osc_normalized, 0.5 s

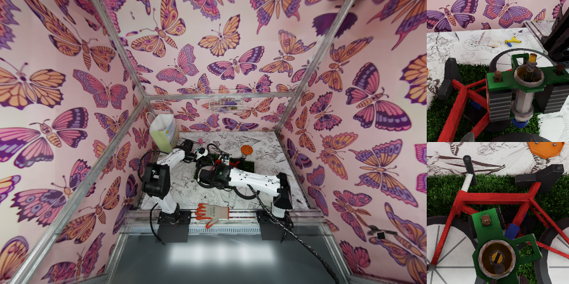R 211 -8 219, 68 -19 -71, -24 -97 3, 15. L 285 79 199, -14 -96 -25, -99 15 0, 41. Camera -116 49 883, 64 1 -77, 0 -100 -2

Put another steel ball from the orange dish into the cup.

[0.201, -0.213, 0.095, -0.028, 0.236, 0.237, 0.67, 0.000, 0.000, 0.000, 0.000, 0.000, 0.000, 0.14]
